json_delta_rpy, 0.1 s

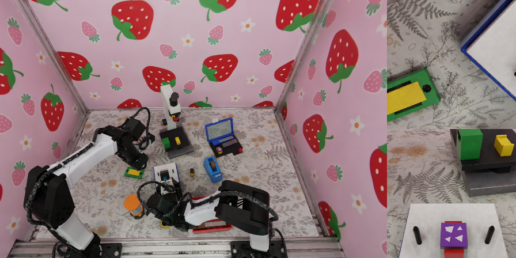R 245 41 87, 92 19 -35, 21 -98 2, 42. L 307 155 123, 14 -10 -98, -58 -81 0, 42. Camera -141 -67 884, 64 -1 -77, -2 -100 -1

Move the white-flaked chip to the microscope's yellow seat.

{"right": {"position": {"x": 9.4, "y": 2.2, "z": -2.1}, "rotation": {"roll": 0.2, "pitch": 0.0, "yaw": 0.1}}}
